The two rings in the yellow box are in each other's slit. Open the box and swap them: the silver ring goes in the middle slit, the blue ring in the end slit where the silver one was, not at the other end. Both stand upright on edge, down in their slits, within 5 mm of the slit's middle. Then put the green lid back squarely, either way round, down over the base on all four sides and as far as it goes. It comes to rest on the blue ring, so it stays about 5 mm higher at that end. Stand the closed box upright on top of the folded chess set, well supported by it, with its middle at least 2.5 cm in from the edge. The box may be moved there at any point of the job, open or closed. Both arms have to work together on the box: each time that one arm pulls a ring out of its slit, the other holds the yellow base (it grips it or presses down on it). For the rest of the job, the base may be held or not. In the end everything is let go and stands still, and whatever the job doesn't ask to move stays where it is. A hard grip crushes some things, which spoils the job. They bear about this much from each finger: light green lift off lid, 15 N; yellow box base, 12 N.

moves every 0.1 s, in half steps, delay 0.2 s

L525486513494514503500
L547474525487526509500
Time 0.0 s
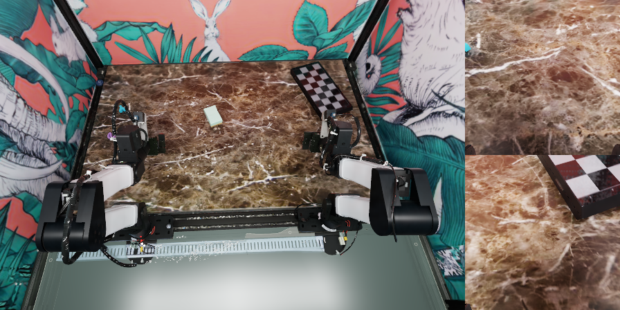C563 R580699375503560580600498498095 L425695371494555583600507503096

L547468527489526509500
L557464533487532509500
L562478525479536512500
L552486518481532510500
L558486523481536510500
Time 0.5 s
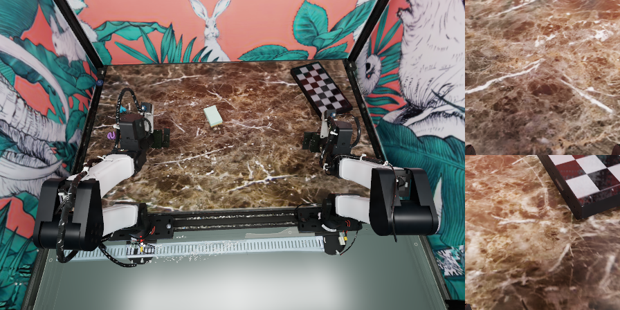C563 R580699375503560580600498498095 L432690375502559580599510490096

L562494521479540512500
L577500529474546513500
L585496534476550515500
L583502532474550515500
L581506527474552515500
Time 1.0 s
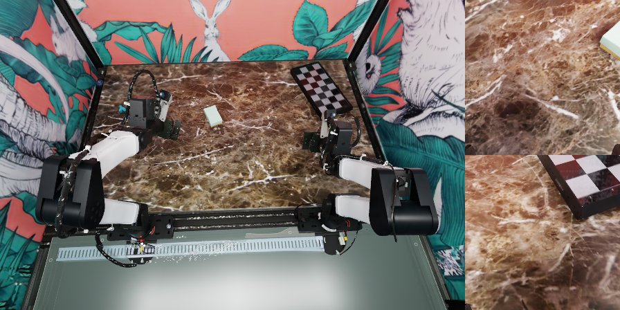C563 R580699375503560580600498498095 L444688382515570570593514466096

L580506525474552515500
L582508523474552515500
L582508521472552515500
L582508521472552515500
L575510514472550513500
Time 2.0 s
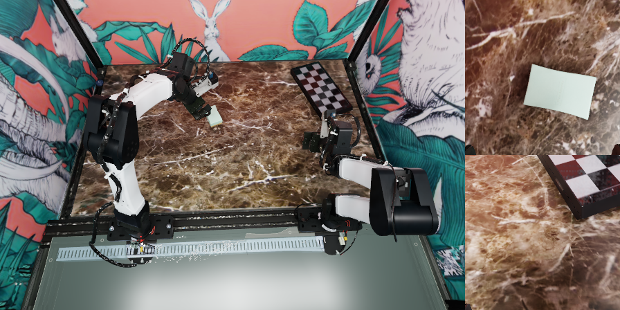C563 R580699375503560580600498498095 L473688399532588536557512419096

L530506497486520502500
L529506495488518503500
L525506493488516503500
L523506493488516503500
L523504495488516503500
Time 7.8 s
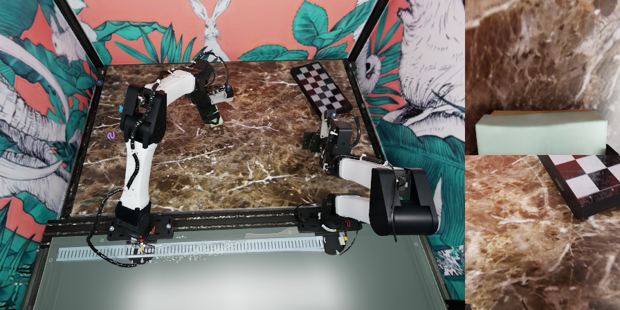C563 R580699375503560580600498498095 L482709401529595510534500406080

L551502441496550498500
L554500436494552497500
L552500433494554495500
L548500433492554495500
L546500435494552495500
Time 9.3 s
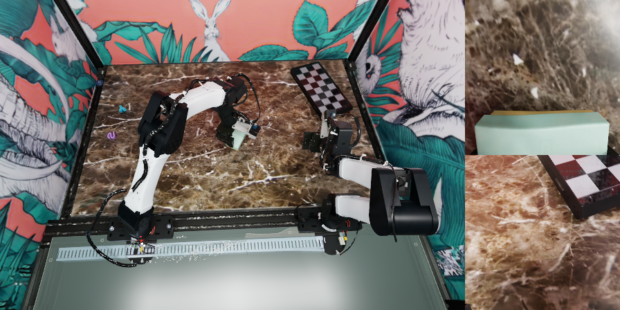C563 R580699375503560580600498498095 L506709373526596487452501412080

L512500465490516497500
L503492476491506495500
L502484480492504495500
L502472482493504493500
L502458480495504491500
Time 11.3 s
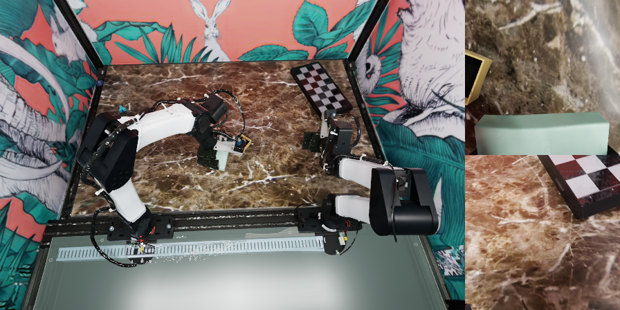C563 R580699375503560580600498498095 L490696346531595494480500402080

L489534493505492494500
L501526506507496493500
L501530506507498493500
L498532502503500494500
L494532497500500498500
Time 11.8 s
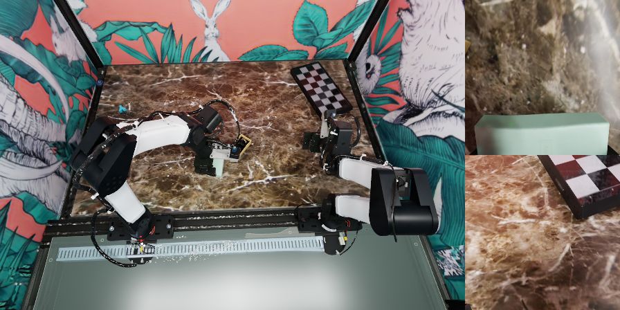C563 R580699375503560580600498498095 L487704344532595497487501401080

L493528493
L491524489496500500500
L489524487
L489524487494500501500
L488524485494500503500
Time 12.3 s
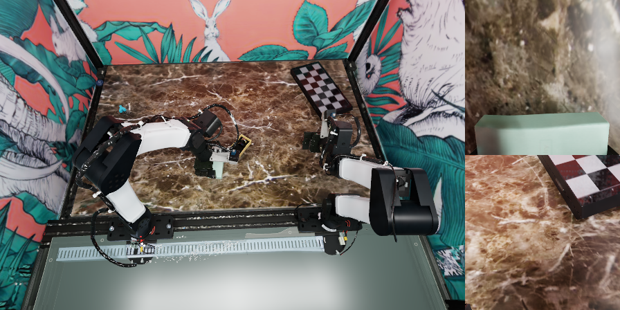C563 R580699375503560580600498498095 L487708344532595497487502401080

L489520487
L491514489
L491512489
L491510491
L491510489
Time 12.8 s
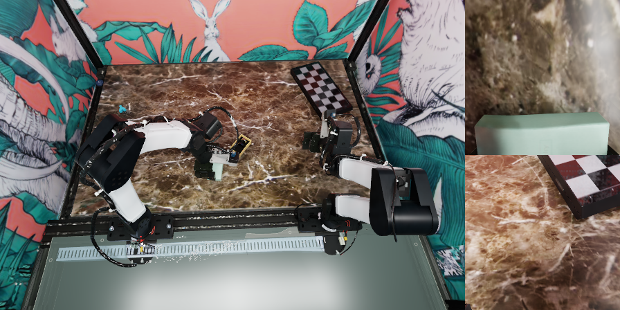C563 R580699375503560580600498498095 L486711343531595496487500401080

L491510489
L493508491
L496502496
hold
hold
hold
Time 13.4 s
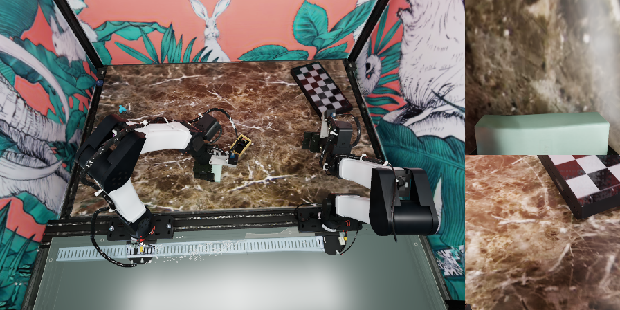C563 R580699375503560580600498498095 L485712342531595495487499401080

hold
hold
hold
L498498498500500500516
L498496498500500500516
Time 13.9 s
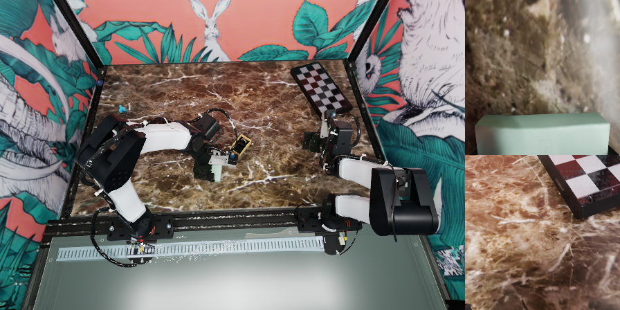C563 R580699375503560580600498498095 L485712342531595495487499401079

L500494500500500500510
L502492502
L493476493496498504500
L486460482489494507500
L487444487487484509500
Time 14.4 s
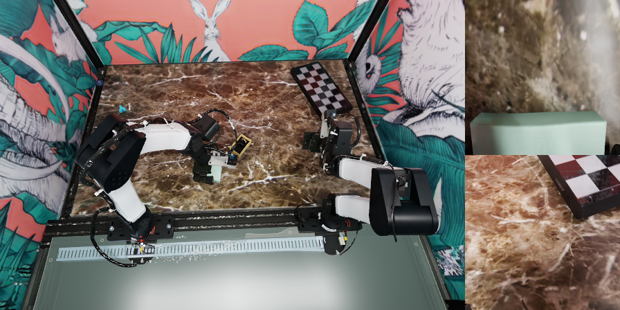C563 R580699375503560580600498498095 L485712341531595494487498401095

L498434498489478507500
L502432504489472505500
L502434504489468505500
L503438510487462507500
L506438521487454505500
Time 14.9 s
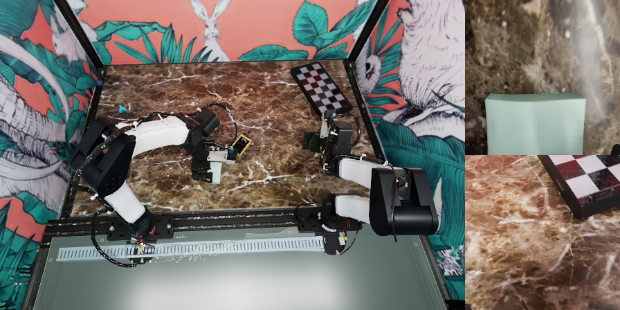C563 R580699375503560580600498498095 L483704339527596490497490401095

L507444529485450506500
L505454529483448508500
L501462524479446510500
L500468522475446511500
L500470522475446511500
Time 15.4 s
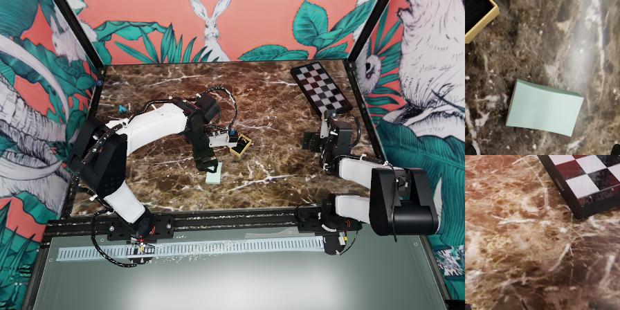C563 R580699375503560580600498498095 L484693344527596490523484404095

L503468523475446511500
L507470523475446509500
L507472523475444509500
L512478521475444507500
L514482522475444507500
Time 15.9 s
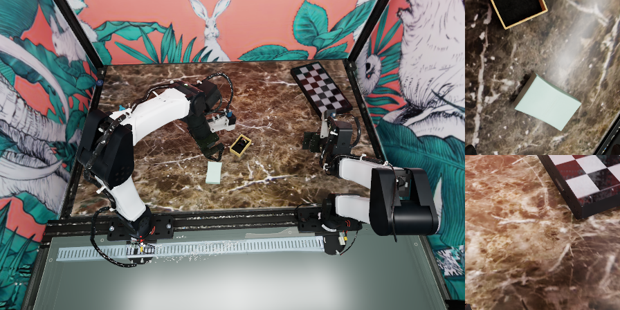C563 R580699375503560580600498498095 L484687349524596487553475419095

R473488489502486502500 L516486520475446507500
R448476478506470503500 L516490520475448507500
R446476478506470503500 L513492513481460506500
R433482468504462502500 L513494512481460506500
R426492461498456504500 L515494514481458506500
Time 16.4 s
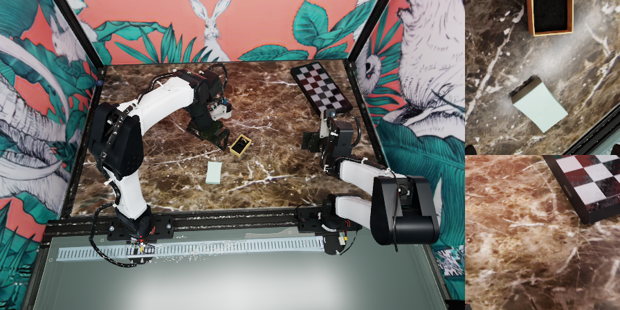C563 R577695374498557582600499503095 L486684354524595482577470443095

R436498465496462502500 L515496514483464504500
R427496466498460504500 L516498518483462504500
R419500465498456502500 L516498518481458506500
R431502470500462502500 L516498516483464504500
R426504474502462502500 L516500516483464504500
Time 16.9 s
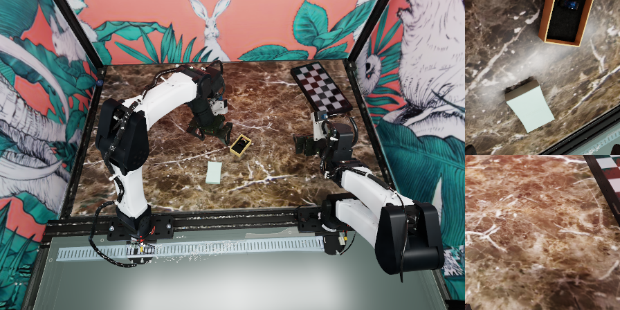C563 R565691370478553582597500525095 L487684356525595479588469464095

R420508475502460502500 L517500514481462506500
R420508479504462502500 L516500516483466504500
R417504485508462505500 L518500516483464504500
R415502486509462505500 L516502516481462506500
R419498489511464507500 L516502516483464506500
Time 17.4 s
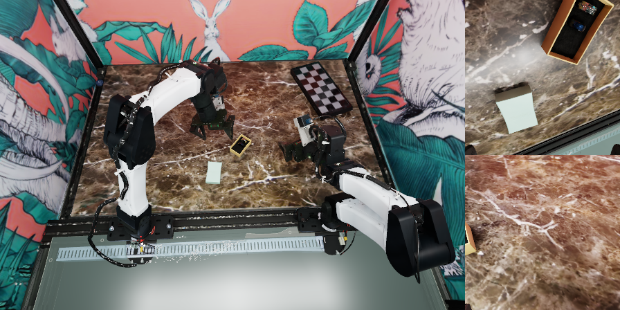C563 R549692365457553573587502550095 L489684360527593476595470488095

R417494491515462508500 L516502516483462506500
R416488493517464510500 L515502514481462506500
R418486493517464510500 L515502514483464506500
R442482497515474508500 L513502512485474504500
R450476500515478508500 L511502507487476505500
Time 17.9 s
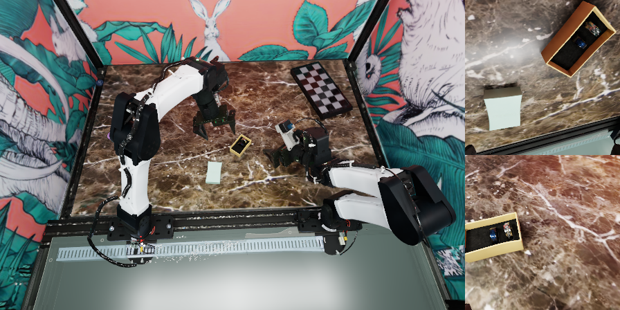C563 R536696362442552563575504566095 L491684362528592475596473509095

R451474503515480508500 L509502507488480503500
R450478500513478508500 L509502507490480503500
R453478503513480508500 L509504509490482503500
R459474505513484508500 L509504507492486503500
R461474504513484508500 L509502507492488503500
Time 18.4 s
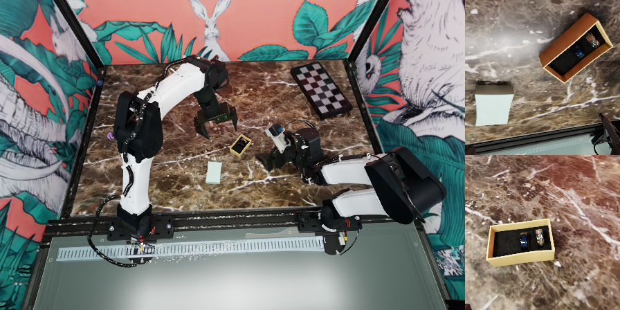C563 R527697360433550556566503575095 L493684364530592473594476524095

R465476504511486507500 L507502507492488503500
R465480504511486507500 L507502507492488501500
R466482502509486507500 L506504505492488501500
R472480503509488505500 L506504505494492501500
R477478505509490505500 L506504503496494502500
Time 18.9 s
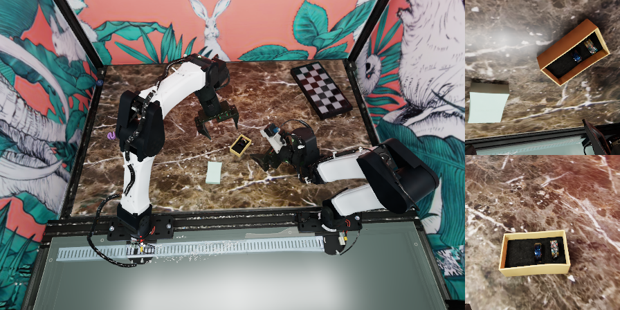C563 R523697360430547553561503579095 L493684365531591473593477529095

R481478506509492505500 L506504503496496502500
R483482504508494505500 L506504503
R486484502506494505500 L506504503
R486484502506494503500
R490486503506496503500
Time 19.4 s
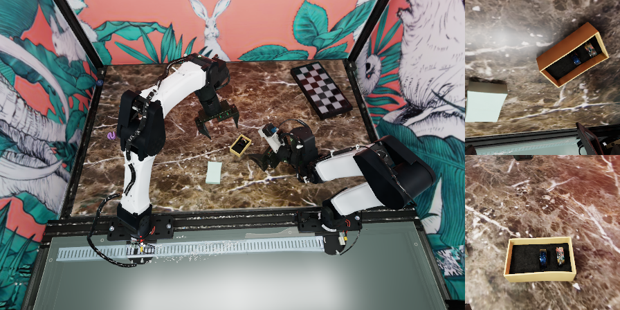C563 R522696360428546552559502581095 L494685365531591472592479533095

R492490501
R498498500
hold
hold
hold
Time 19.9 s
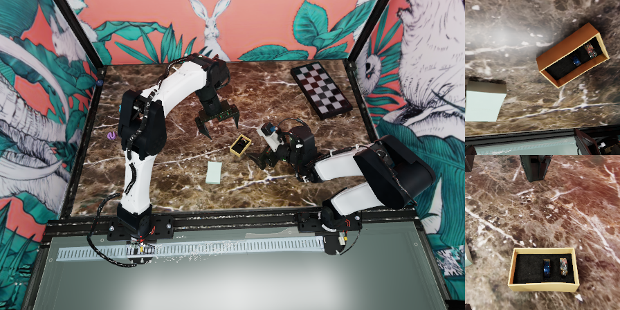C563 R520694360426543552557500582095 L494685365531591472592479533095

hold
R490506515508504505500 L505502507494486503460
R477508530515508512500 L510502515487470505460
R471536529511508509500 L514504520483460506460
R473540527507510507500 L512504517481456508460
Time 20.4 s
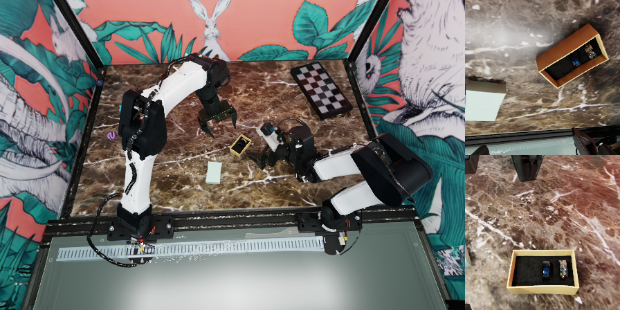C563 R519695361426543552557500582095 L494685366531591472591480536067

R481518526507510507500 L507502511483464506469
R477506530507510507500 L505500513483464506488
R477504530505508507500 L505500513483464506500
R477518526500506502500 L504500515485466506500
R488518517496506500500 L501500508487472507500
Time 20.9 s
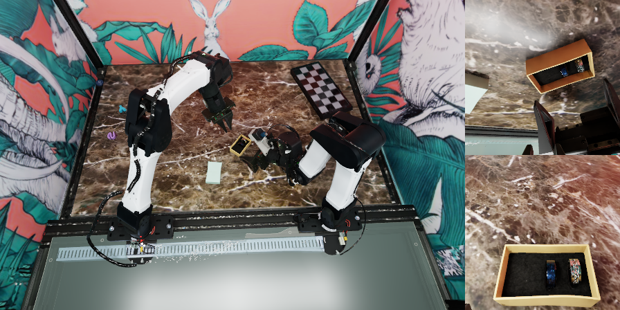C563 R514705364426542552558499582095 L497686369534589471582487556016

R490514513496506500500 L501502508487472507500
R491512511496506500500 L503502510485470506500
R491518511494504499500 L503502512485470504500
R493516509494504499500 L501502510487474505500
R497512506496506500500 L501502510489476505500
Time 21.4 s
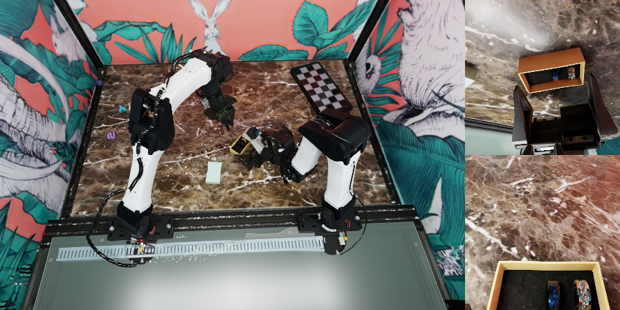C563 R510708366426542552557499582095 L499686371536588471571494570016

R502510504496506500500 L502502514491478505500
R504510502496506500500 L504504517492478503500
R506508503496506500500 L501504512492482503500
R506506503496506500500 L497504506494488501500
R506504503496506500500 L496502504496492502500
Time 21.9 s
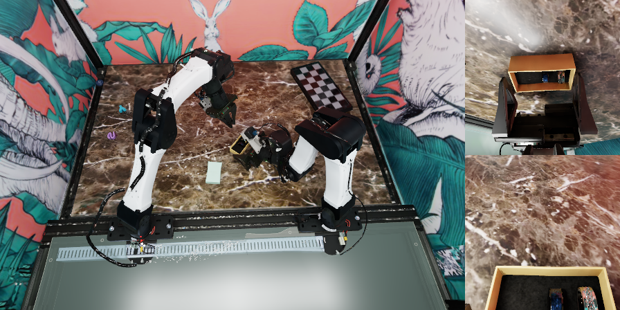C563 R508709367426543551557499582095 L501686374538588471562499579016

R506504503 L496500502
R504504500 L494502501
R502504500 L496502502
R502504498 L496502502
R500504498
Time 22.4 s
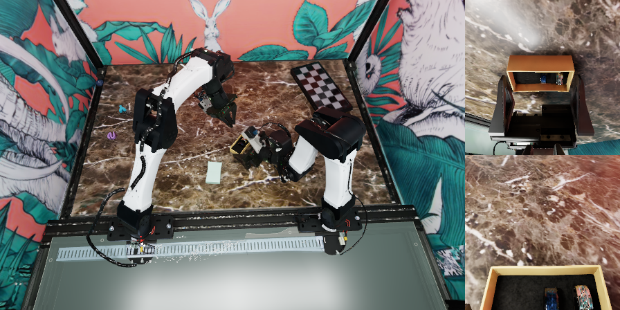C563 R509709367427543553559500581095 L501686375539587471558501581016

R500504498
hold
hold
hold
hold
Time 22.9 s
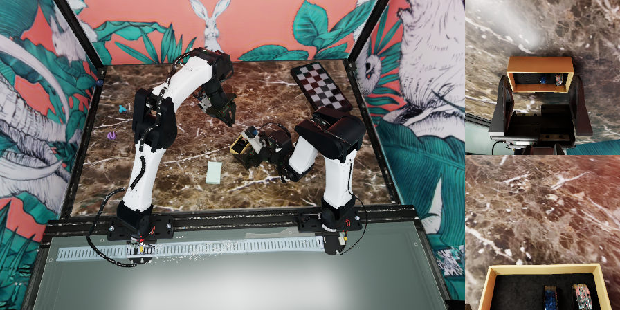C563 R509710367427544553559500581095 L500686375539587471558501582016

hold
R500500500500500500479
R500498500502500500479
R500498500502500500487
hold
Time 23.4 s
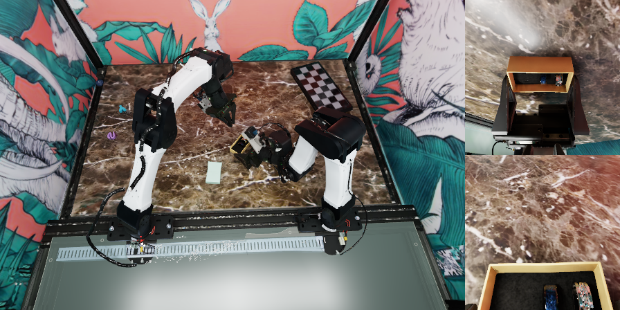C563 R509710367427544553559501581081 L500686375539587471558501582016

hold
hold
R504498500500498500500
R508498501500494500500
R508498501
R504498498
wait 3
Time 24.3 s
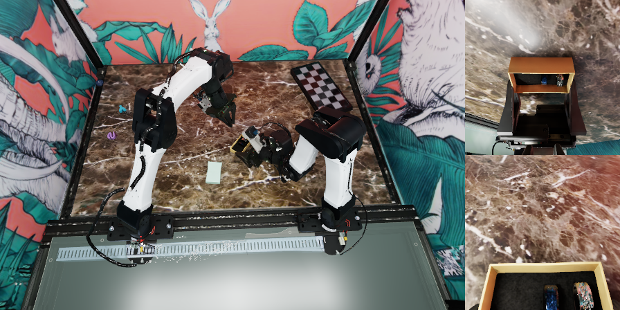C563 R509710367427544552558501581076 L500686375539587471558501582016

hold
hold
hold
hold
hold
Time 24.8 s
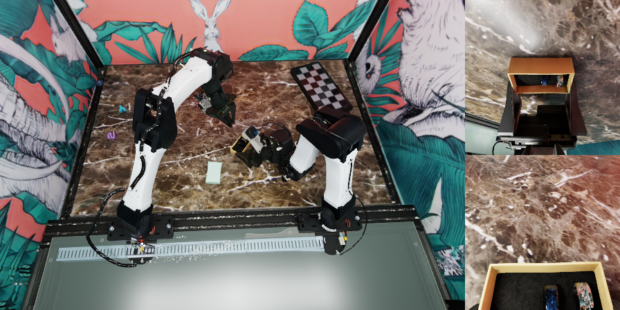C563 R509710367426544551557501582076 L500686375539587471558501582016

hold
hold
L517518506509498495500
L537538514517496488500
L547550509522496486500
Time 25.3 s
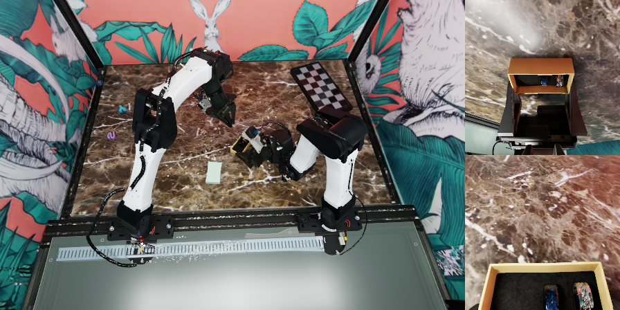C563 R510710367426544550557501582076 L500687375539587471558502582016

L557530512528496481500
L556490518530498481500
L550478518528498481500
L541478515524498485500
L532486504519498488500
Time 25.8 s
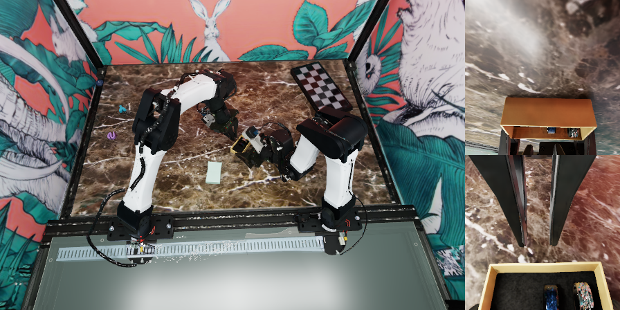C563 R510710367426544550557501582076 L504702371540587472556501583016

L532488502517498490500
R502500502 L530482503515500490500
L527476507513500491500
L524478505511502493500
R500500502 L520482500506502497500
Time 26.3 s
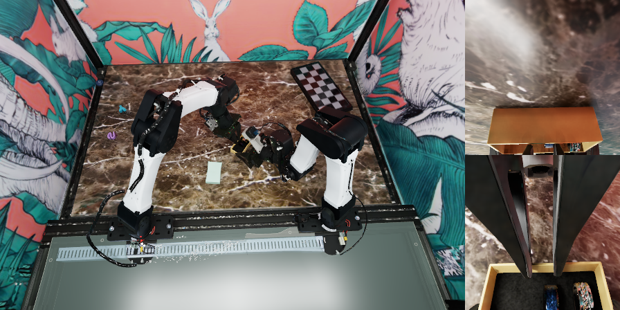C563 R510710367426544550557501582076 L506706369542587475555497583016

L517488496
R498502500 L515490496504502498500
L514490498
L514488502
L512488503
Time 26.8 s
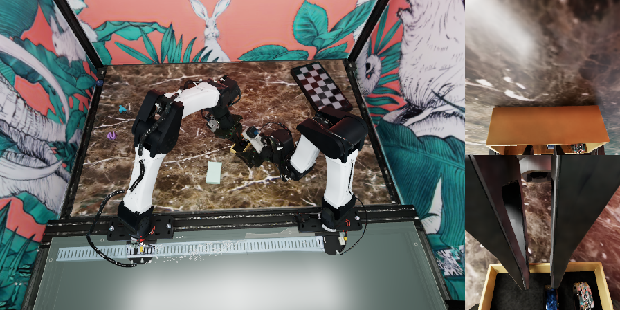C563 R510710367426544551557501582076 L507706368542587475556497583016

L512488503
R500504500 L512488503
R500506500 L512488503
R500504500 L512488503
L509488505
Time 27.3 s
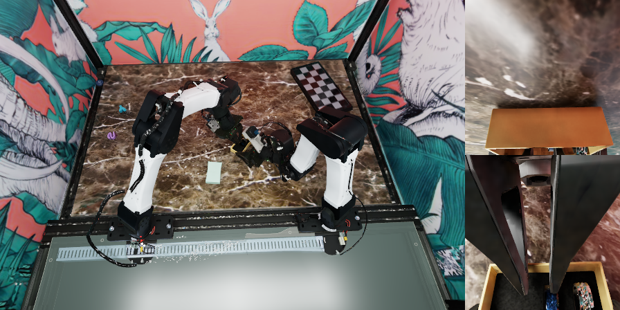C563 R510710367426544551557500582076 L507706368542587475556497583016

L507488509
L503488508
L503488508
L501488508
L501488506
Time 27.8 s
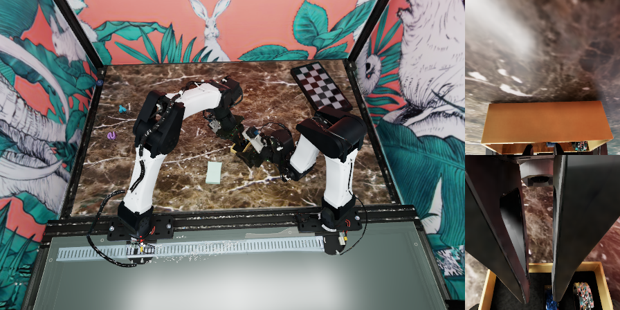C563 R510710367426544551557501582076 L509706368542587475556496582016

L501490506
L501490506
L500494504
hold
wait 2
L498504498
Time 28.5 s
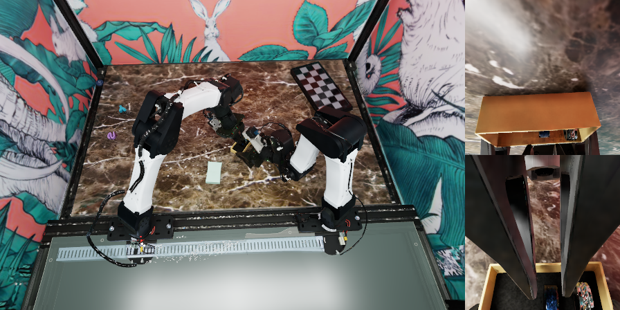C563 R510710367426544551557501582076 L509705369543587477556494582016

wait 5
L502508500
L504514500
L504516502
L504520500
L502526498496500502500
L500532496494500503500
L499532494494500503500
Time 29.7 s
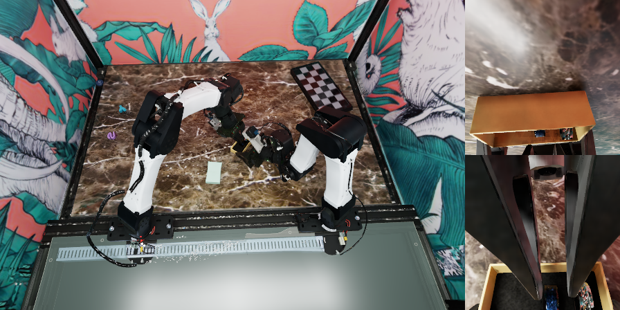C563 R510710367426544551557501582076 L510705369544587478556493582016

L499532494493500505500
L499532494493500505500
L497532492491500505500
L497530492491500505500
L499530492491500505500
L499526492494500503500
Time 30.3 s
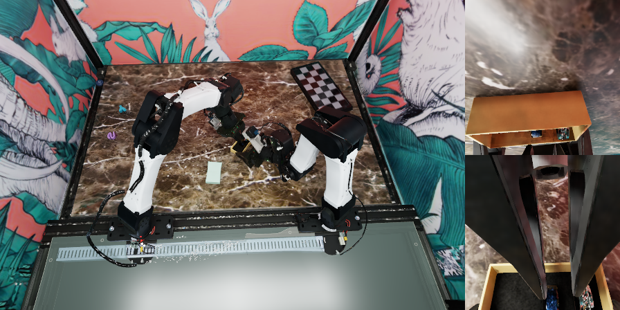C563 R510710367426544551557501582076 L510705370544587478556492582016

L499516494
L500502498
L500500498
hold
L500500498500500500490
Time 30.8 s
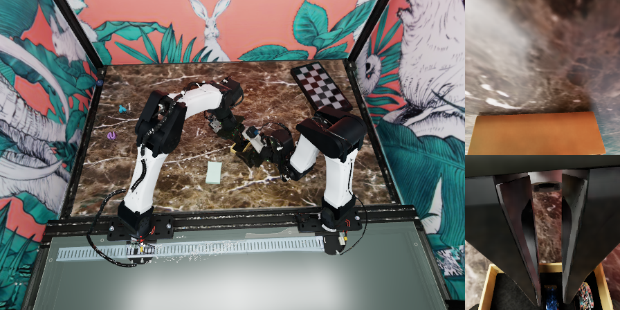C563 R510710367426544551557501582075 L509708369542587476556496583016

L500500498500500500490
hold
L500498498
L498488498
L496476498502500498500
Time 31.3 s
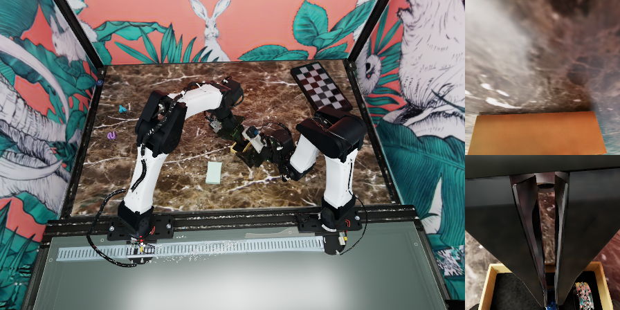C563 R510710367426544551557501582075 L509708369542587476556496582008

L492462499504500496500
L490450503507500495500
L487442507509500495500
L485436508509500493500
L485444506507500495500
L483454506504500496500
L478466496498500500500
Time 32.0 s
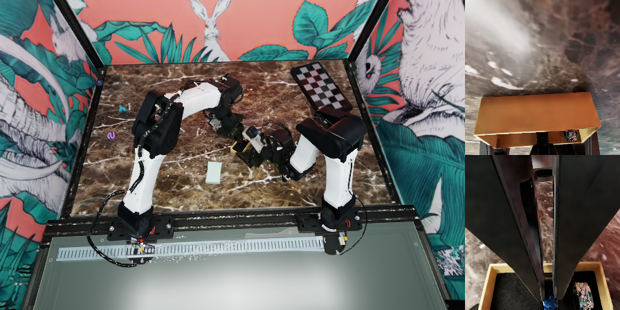C563 R510710367426544551557501582075 L509704369543587477556493582008

L477470487494500503500
L478474477491500505500
L481478476489500507500
L484478480491500505500
L492484485494500503500
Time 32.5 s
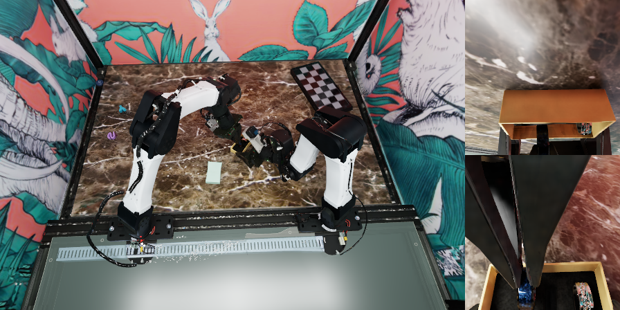C563 R510710367426544551557501582075 L506703366541588474556499583008

L497490490
L500490496
L502496496498500500500
L504500496
L507504495
L506508497498500502500
L504510496
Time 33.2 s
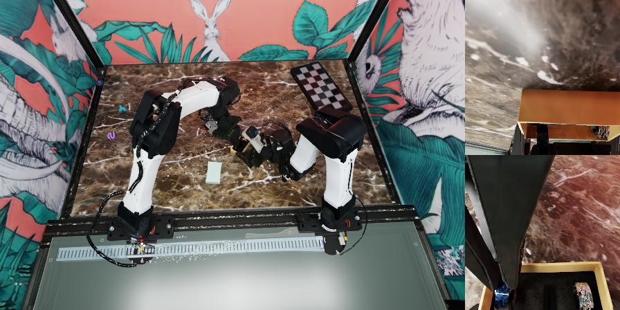C563 R510710367426544551557501582075 L505703364539588471556503583008

L502510498
L500506500
hold
hold
hold
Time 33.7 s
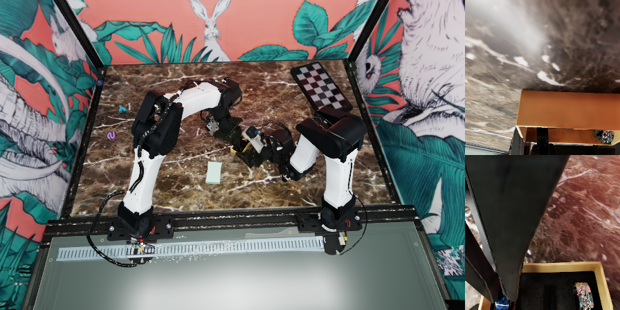C563 R510710367426544551557501582075 L506704364538587470556504583008

L500506500498500500507
L502506500498500500507
L502504502498500500505
L502498502
L500484502502500498500
L498472504
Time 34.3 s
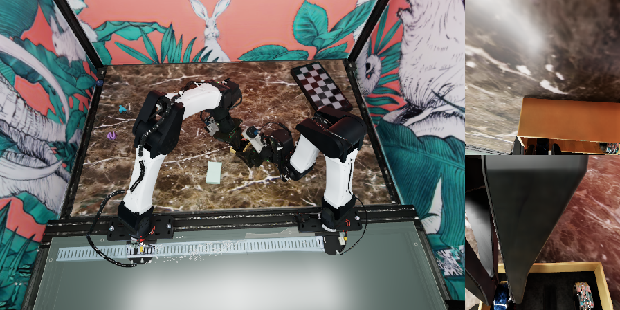C563 R510710367426544551557501582075 L506706363537587469556506583014

L491460507507502495500
L487450511509502493500
L484440514511502493500
L482432514511500491500
L488438519509500493500
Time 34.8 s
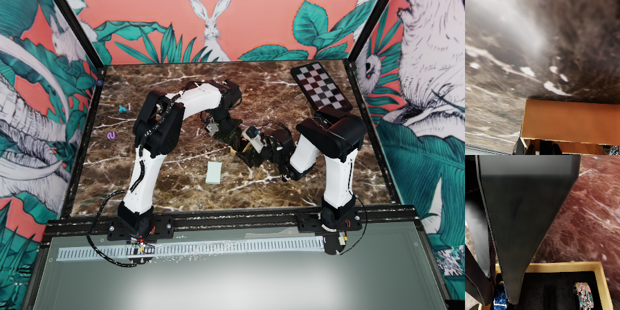C563 R510710367426544551557501582075 L505706363537587468556506582014

L496448522507500495500
L509458531507502495500
L514468536504502496500
L516486538502502498500
L516502536
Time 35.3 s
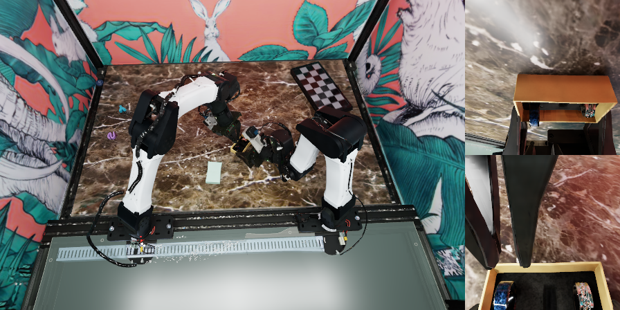C563 R510710367426544551557501582075 L506698367540588472556501583014

L515508528498500500500
L515508524
L509502513
L509502505
L510504499
